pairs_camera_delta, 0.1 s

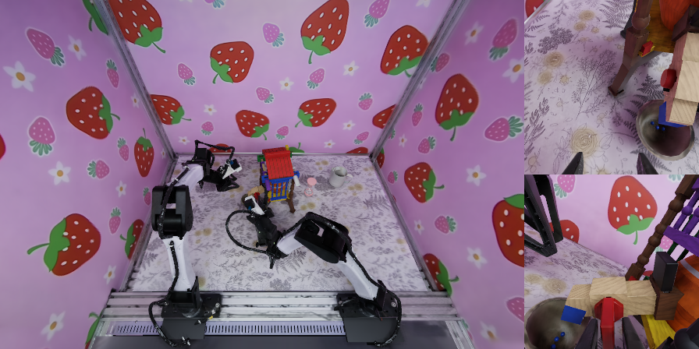R -20 109 920, -17 -75 64, 90 -39 -21, 19. L -123 37 971, 70 23 67, 33 73 -60, 41. Camera 882, -1 -64 -77

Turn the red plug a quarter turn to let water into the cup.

R: position x=-1 y=+7 z=-11 rotation rx=+0.7 ry=-0.7 rz=+0.4 grip=+1 | L: position x=+0 y=+0 z=+0 rotation rx=+0.1 ry=+0.0 rz=+0.0 grip=-1
